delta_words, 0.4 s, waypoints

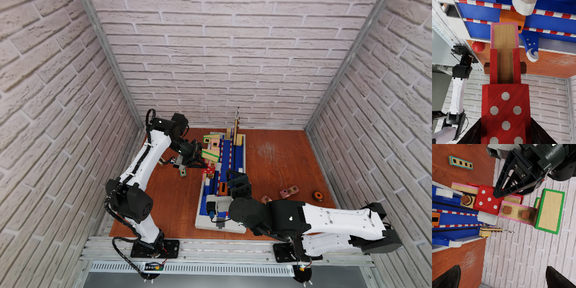R 52 547 277, -38 34 86, -12 -94 32, 84. L -40 607 395, 72 68 -13, 3 14 99, 46. Camera 890, 1 78 63, 100 -1 0

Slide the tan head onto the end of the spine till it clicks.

R right 58 down 102 near 20 tipnear 17 ccw 14 tipright 27 close 1 L close 46
